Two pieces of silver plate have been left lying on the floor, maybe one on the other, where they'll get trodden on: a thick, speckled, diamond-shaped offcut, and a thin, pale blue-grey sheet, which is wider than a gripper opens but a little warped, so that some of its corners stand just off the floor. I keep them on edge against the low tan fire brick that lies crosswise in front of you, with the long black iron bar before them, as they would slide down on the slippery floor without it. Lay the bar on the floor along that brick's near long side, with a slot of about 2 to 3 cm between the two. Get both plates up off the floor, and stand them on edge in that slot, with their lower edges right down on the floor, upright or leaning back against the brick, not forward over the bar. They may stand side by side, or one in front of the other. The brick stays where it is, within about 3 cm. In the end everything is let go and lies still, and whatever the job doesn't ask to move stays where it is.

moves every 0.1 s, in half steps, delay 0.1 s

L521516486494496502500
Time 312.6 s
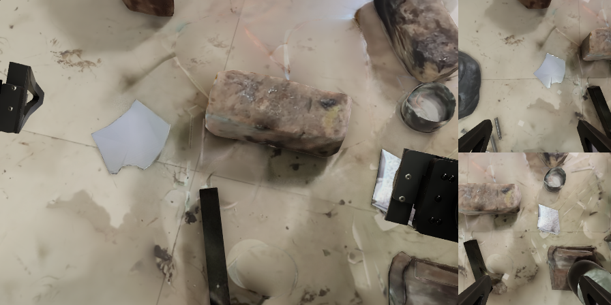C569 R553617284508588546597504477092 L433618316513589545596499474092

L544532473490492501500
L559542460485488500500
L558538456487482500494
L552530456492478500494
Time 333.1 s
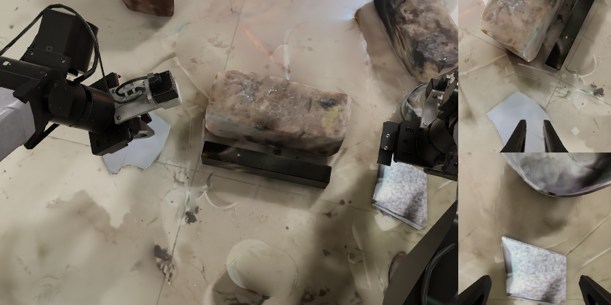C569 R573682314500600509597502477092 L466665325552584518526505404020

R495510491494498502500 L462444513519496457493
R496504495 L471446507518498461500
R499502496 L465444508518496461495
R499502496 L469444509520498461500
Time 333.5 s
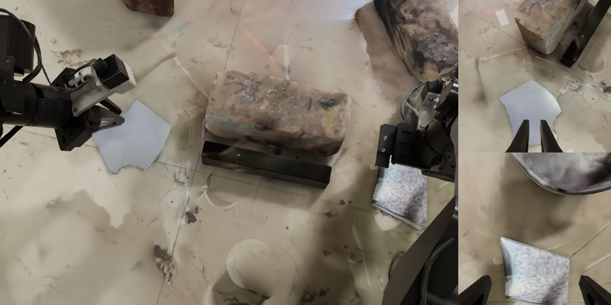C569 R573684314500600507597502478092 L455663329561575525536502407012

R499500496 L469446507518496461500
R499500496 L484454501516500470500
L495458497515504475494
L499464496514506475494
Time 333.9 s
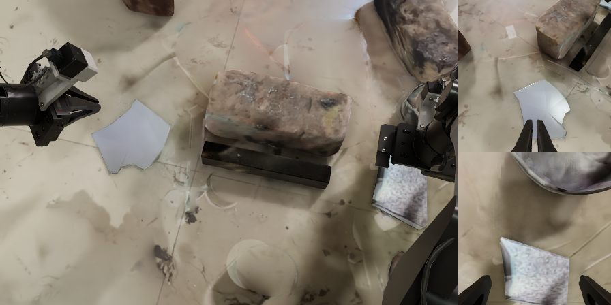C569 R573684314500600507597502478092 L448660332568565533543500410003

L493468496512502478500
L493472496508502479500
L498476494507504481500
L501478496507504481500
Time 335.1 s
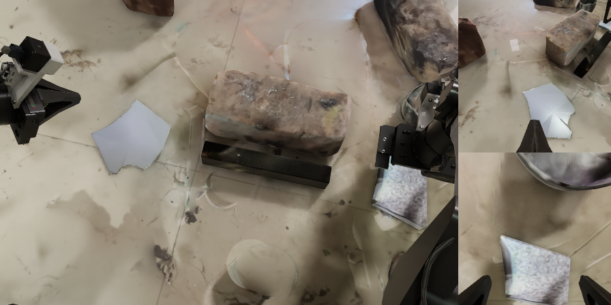C569 R572684314499600506597502478092 L441658334574555538548497412000

L512476492508506491500
L510478493507506494500
L508482493507504496500
L505486494
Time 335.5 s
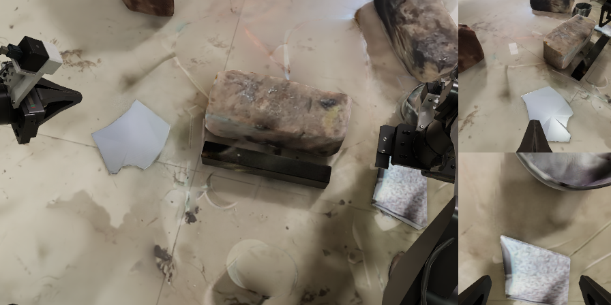C569 R572684314499600506597502478092 L442657334577552538546497411000

L503488495
L501492496
L501494498
hold
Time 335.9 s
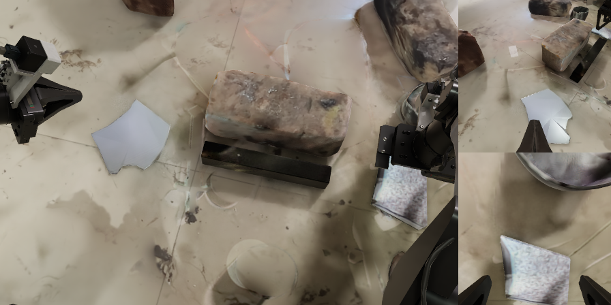C569 R572684314499600506597502478092 L442655333577550538545498411000

hold
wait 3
R502506501508498498500
R502512501515496496500
R503512503515496496500
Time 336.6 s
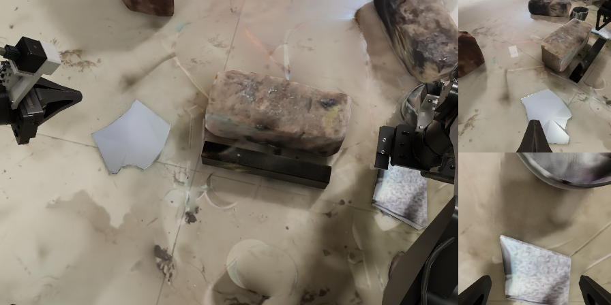C569 R572686313499600505598502478092 L442655333577550538545498411000

R509494516519496492500
R514484525519498492500
R511488522517498495500
R511490522517498495500
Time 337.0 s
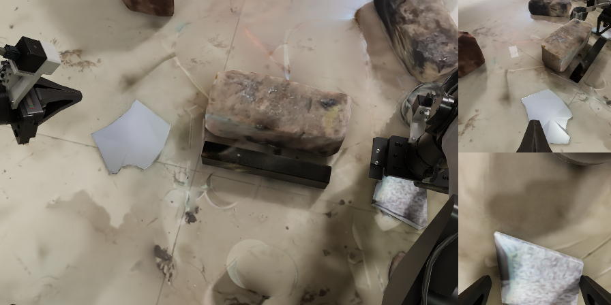C569 R571689311499600505598502479092 L442655333577550538545499411000

R511494522517498495500
R511500522515498496500
R511504522515498496500
R511508522513498496500
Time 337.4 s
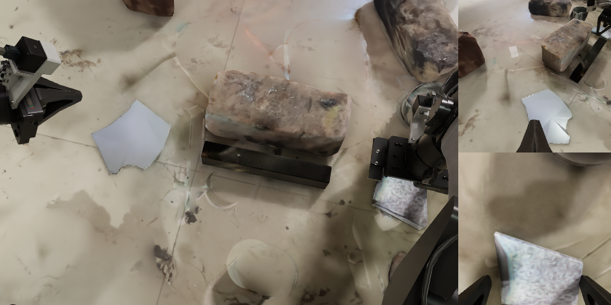C569 R571689311500600506598502479092 L442655333577550538545499411000

R510512520513498496500
R510518520513498496500
R508522519512498499500
R507522517512498499500
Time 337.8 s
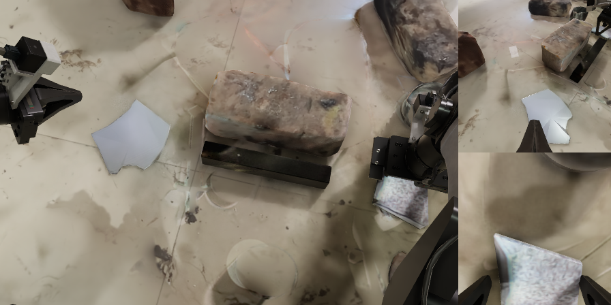C569 R571689311501600507598501479092 L442655333577550539545499411000

R504520515510498499500
R504520513508498500500
R504520513509498502500
R504520513509498502500
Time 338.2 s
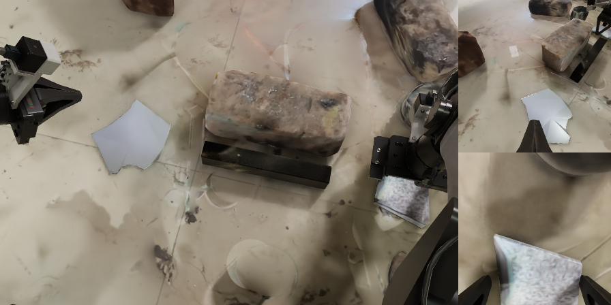C569 R572689312502600508598500479092 L442655333577551539545499411000

R502520514509498502500
R502520514509498502500
R502520514509498502500
R504520513509498502500
R504520513509498502500
R502520514509498502500
R502520514509498502500
R504520513509498502500
R504506513509498502500
R506492513509498502500
R508492512509498502500
R510490512509498502500
R510490514509498502500
R510490514509498502500
R508490514509500502500
R508490514508500500500
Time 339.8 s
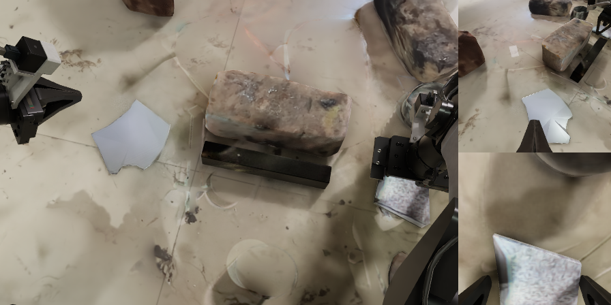C569 R572689312502600509598500479092 L442655333577551539546498411000

R505490517508500500500
R505490517508500500500
R506490515508500500500
R506490515508500500500
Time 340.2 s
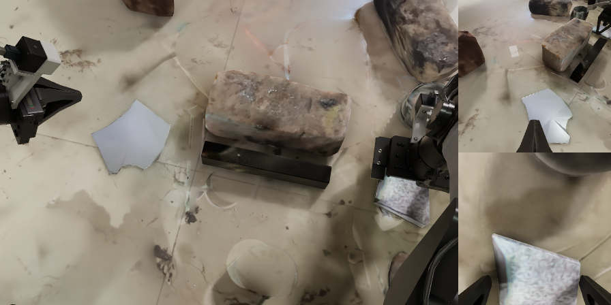C569 R572689312501600509598501479092 L442655333577551539546498411000

R506492513506500500500
R505492511506500498500
R502494508
hold
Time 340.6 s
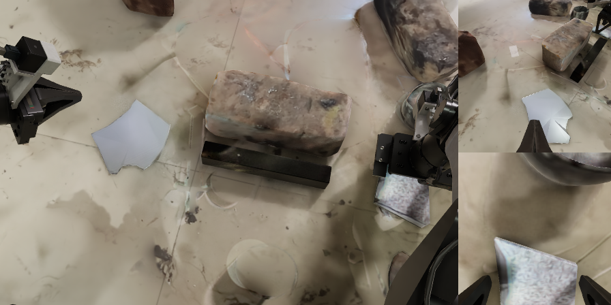C569 R573688313501599511598501479092 L442655333577551539546498411000

hold
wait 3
R499504498
R502508499
R502514499
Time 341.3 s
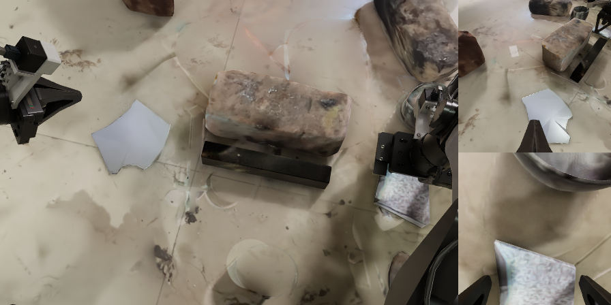C569 R573688314501599512598501479092 L442655333577551539546498411000

R501520498
R501520496
R498526492
R497532488
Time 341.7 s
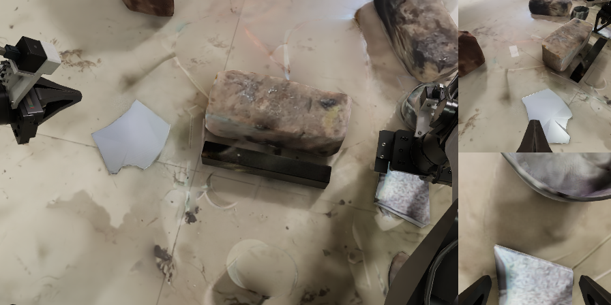C569 R574688315502599514598501479092 L442655333577551539546498411000

R496532487495500504500
R497528488495500504500
R497526488495500504500
R497524488495500504500
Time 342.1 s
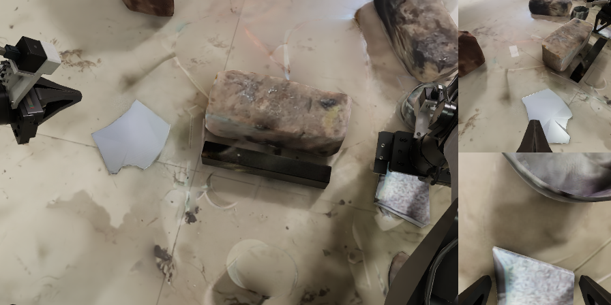C569 R574689315503599515598500480092 L442655333577551539546498411000

R496524487493500504500
R496524487493500504500
R496524487493500504500
R495516489
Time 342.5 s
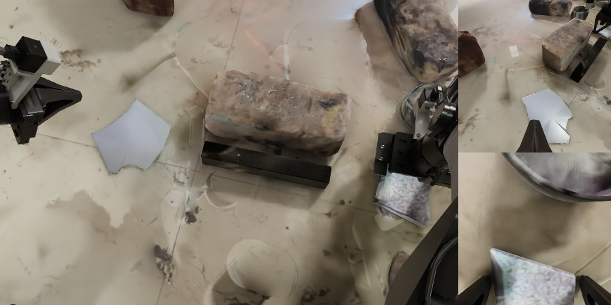C569 R574690315502599514598501480092 L442655333577551539546499411000

R495514491
R495512491
R495512491
R495512491
R495512491
R495512491
R495512491
R495512491
R495512491
R495512491
R495512491496500499460
R495512491494500500460
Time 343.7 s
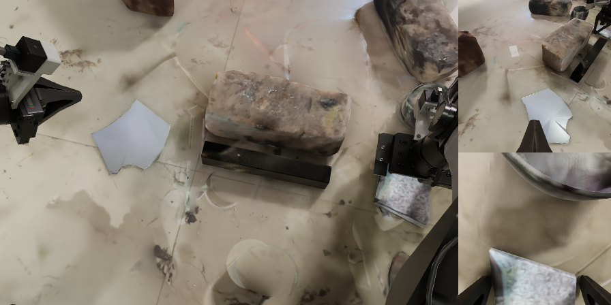C569 R574690315502599515598501480088 L442655333577551539546499411000

R495512491494500502460
R495512491494500502460
R495512491494500502460
R495482491
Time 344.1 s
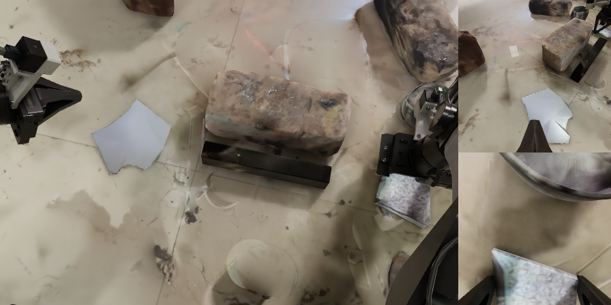C569 R574690315502599515598501480083 L442655333577551539546499411000

R497452490
R490422493503498497490
R484394496511498495490
R476366509531496485490
R465338516548494478490
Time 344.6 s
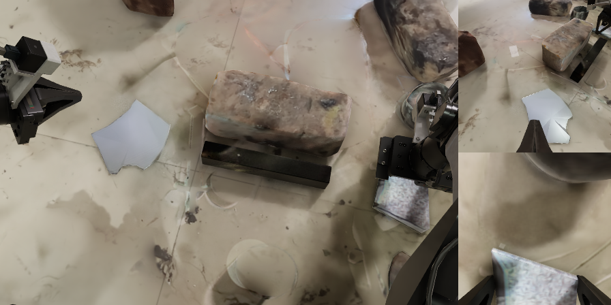C569 R573689312500599512598502480083 L442655333577551539546499411000

R471352523546494478490
R475350543555494475490
R480354552562496476490
R467348545567494474490
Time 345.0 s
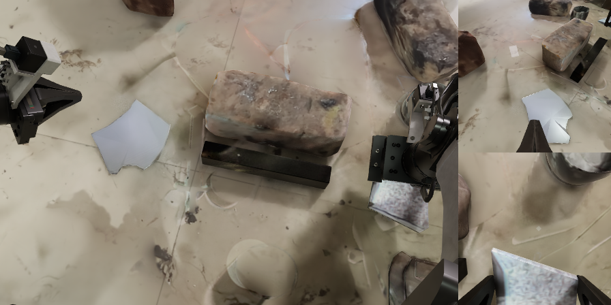C569 R566676310505597524599499484083 L442655333577551539546499411000

R477360544558496479490
R478348554566498476490
R473350556570498475490
R454348551576496474490
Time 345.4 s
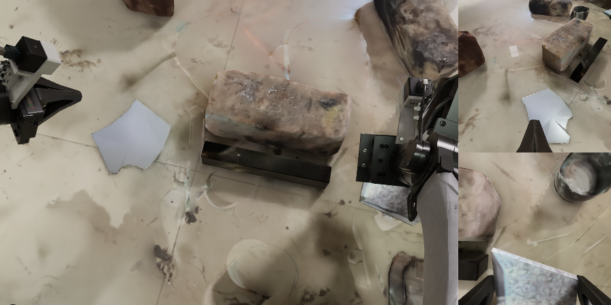C569 R560667311510591540599494488083 L442655333577551539546499411000

R468358549566498476490
R466358556572500475490
R462360557578502473490
R474372547568506476490
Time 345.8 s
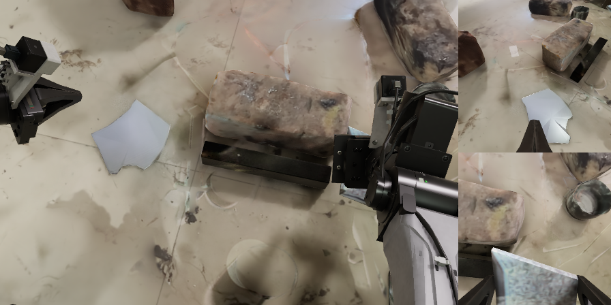C569 R551661312513582556599490493083 L442655333577551539546499411000

R459366552573502479490
R487362556568506482490
R473362552573506481490
R479364550568508484490
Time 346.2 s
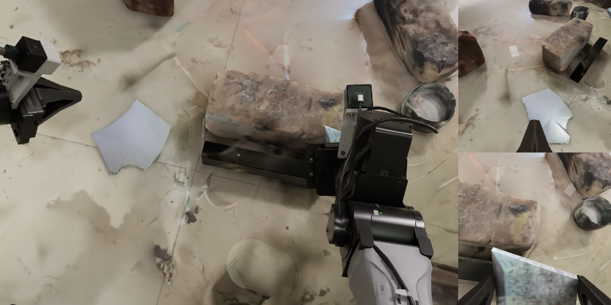C569 R543661313515574566599484496083 L442655333577551539546499411000

R458360550576504482490
R476358547571506487490
R492358544566508491490
R510356543559512495490
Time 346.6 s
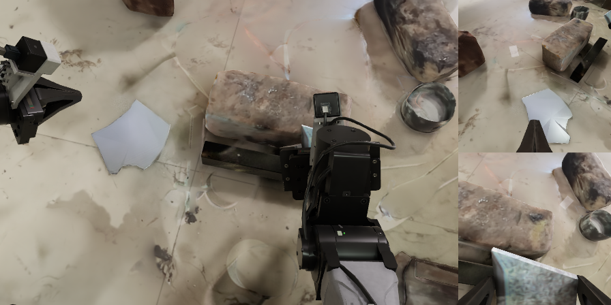C569 R535661314516566573598478498083 L442655333577551539546499411000

R516358541556512498490
R484358538565508494490
R455358540574504491490
R432364539582500487490
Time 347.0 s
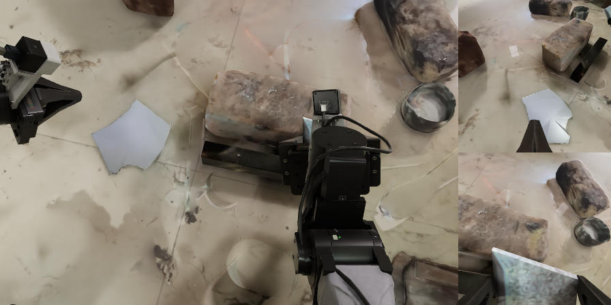C569 R534658316519559579597475495083 L442655333577551539546499411000

R427374536580498487490
R439374534580502489490
R449372538578504490490
R450376535575504493490
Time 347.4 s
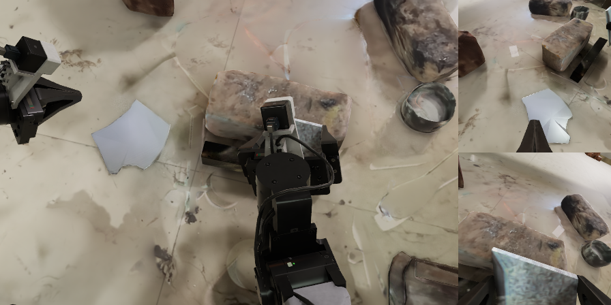C569 R520655318517540590595469496083 L442655333577551539546499411000

R452378529573504493490
R450378523572504496490
R454382520570504496490
R457386517568504499490
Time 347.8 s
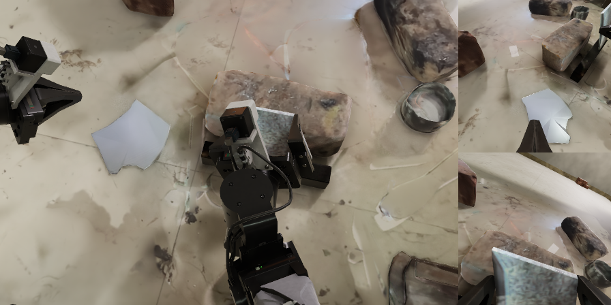C569 R511653322516523596592462494083 L442655333577551539546499411000

R461396516561504503490
R460406514554504505490
R460420514545504510490
R458432519537504512490
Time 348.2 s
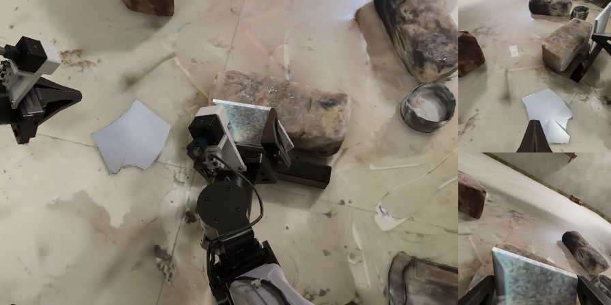C569 R503653324515510598590457491083 L442655333577551539546499411000

R461436522532506516490
R464434525530506518490
R469432524530506518490
R481428520530506518490
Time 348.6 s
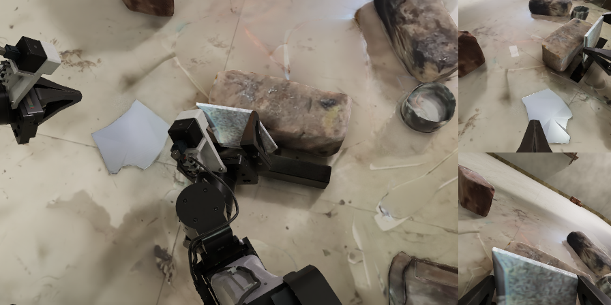C569 R497658325515510598589456491083 L442655333577551539546499411000

R482430518528504519490
R482428518529504521490
R478430519529504521490
R477432519527502521490
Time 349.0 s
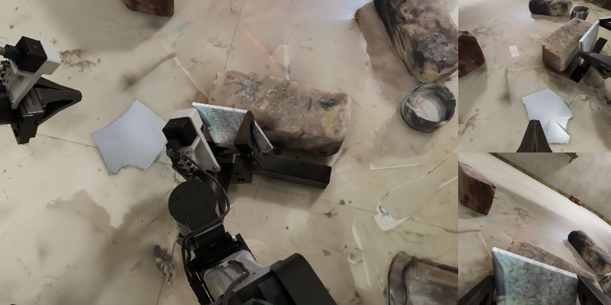C569 R496660326516511598589455490083 L442655333577551539546499411000

R478434519527502521490
R480434518527502521490
R480436518527502519490
R482432516527502519490
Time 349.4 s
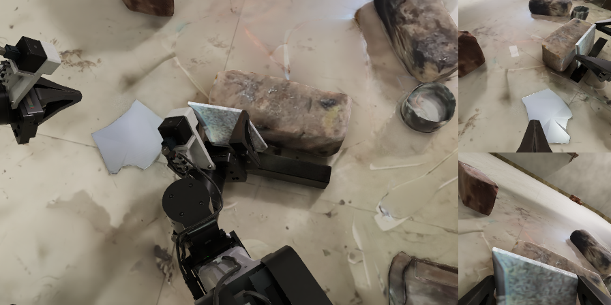C569 R494661327516511598589456490083 L442655333577551539546499411000

R484434515526502517490
R485434513524502518490
R487432512524502518490
R487434512524502518490
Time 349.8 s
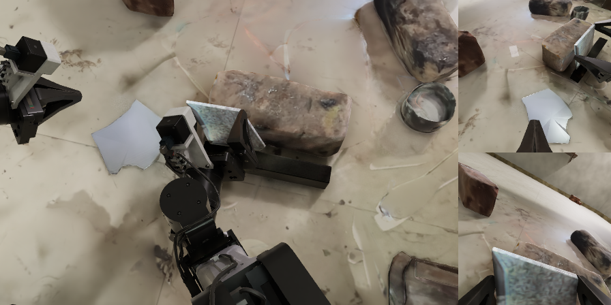C569 R493661327516510598589457490083 L442655333577551539546499411000

R489434514524502518490
R491438511523502516490
R495450506518500513490
R499464502513500509490
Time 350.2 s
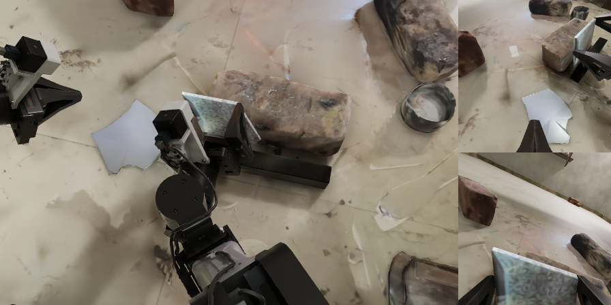C569 R492656329517506598591461487083 L442655333577551539546499411000

R500476500508500506490
R500482500505500503490
R500486500
R498488501
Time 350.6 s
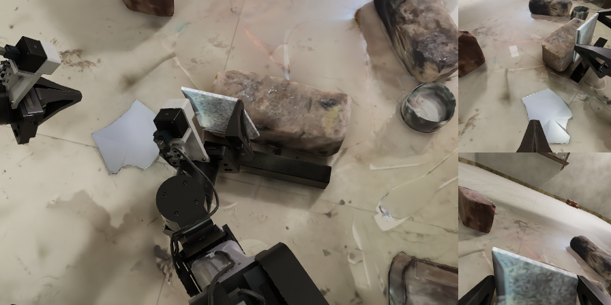C569 R492654329517503599592464485083 L442655333577551539546499411000

R498490501
R498492501
R499492498
R499494498
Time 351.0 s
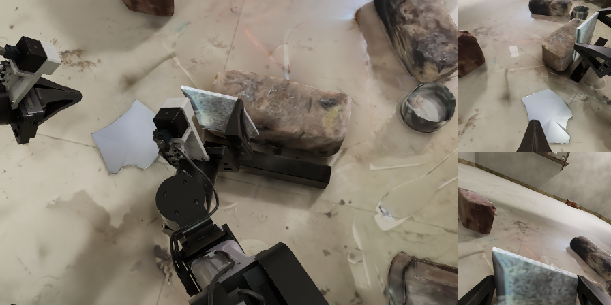C569 R492654329517502599592465485083 L442655333577551539546499411000

R499496498
hold
hold
R500504500
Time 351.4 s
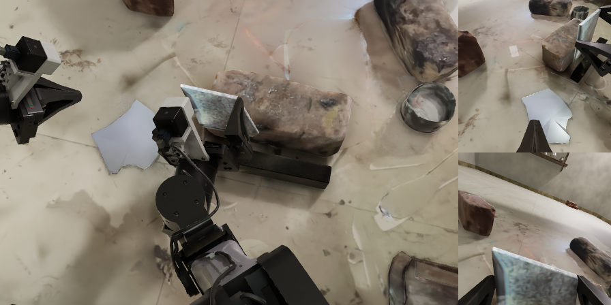C569 R492652329517501599593465484083 L442655333577551539546499411000

R500504500
R500504500
R500504500
R500504500
R500504500
hold
R505518503
R512530505496500499490
R517542508
R517556508494500500490
R517570508492498500490
R514580504489498499490
R508582500490498501490
R507580496490498501490
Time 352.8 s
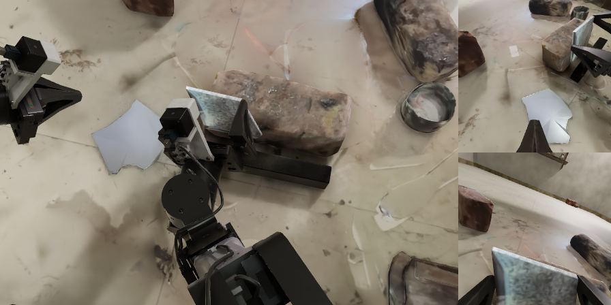C569 R493657330518503598592465484083 L442655333577551539546499411000

R507566496490498503490
R507562496490498503490
R509560495492498502490
R508566493492498500490
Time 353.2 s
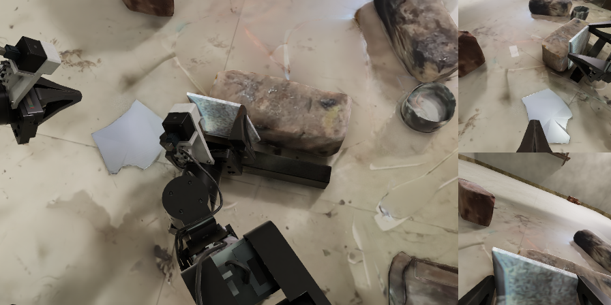C569 R493662331517505598593466485083 L442655333577551539546499411000

R509566495489498499490
R511560495490498501490
R511552495492500500490
R511556495490500501490
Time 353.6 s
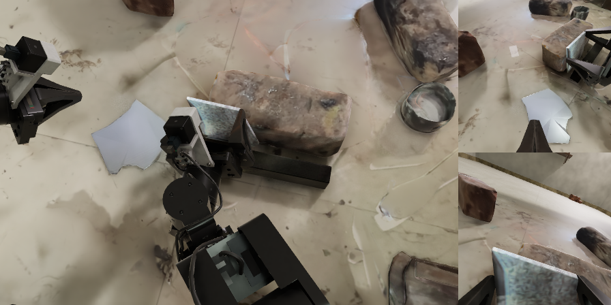C569 R493665331517506598593466486083 L442655333577551539546499411000

R511560495489500499490
R511556495489500499490
R511552495491500498490
R511546495492500500490
